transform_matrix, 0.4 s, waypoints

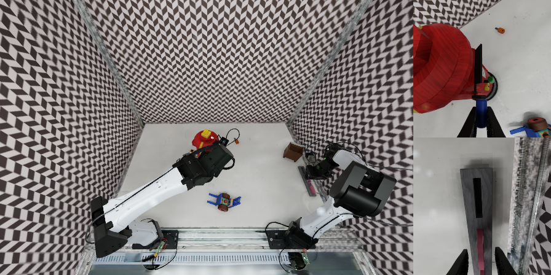R 276 -501 42, 1 -1 -100, -2 -100 1, 32. L 278 44 256, 70 -17 -69, -46 -85 -26, 12. Camera -44 66 797, 63 1 -78, 0 -100 -1
right matrix: 1.000 -0.024 0.010 0.276 -0.024 -1.000 -0.014 -0.501 0.011 0.014 -1.000 0.042; gripper: 0.032
left matrix: 0.542 -0.460 0.704 0.278 -0.503 -0.848 -0.167 0.044 0.674 -0.263 -0.691 0.256; gripper: 0.012

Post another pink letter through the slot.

right matrix: 1.000 -0.031 0.005 0.275 -0.031 -1.000 -0.006 -0.501 0.005 0.006 -1.000 0.039; gripper: 0.033
left matrix: 0.542 -0.460 0.704 0.278 -0.503 -0.848 -0.167 0.043 0.674 -0.264 -0.690 0.257; gripper: 0.007
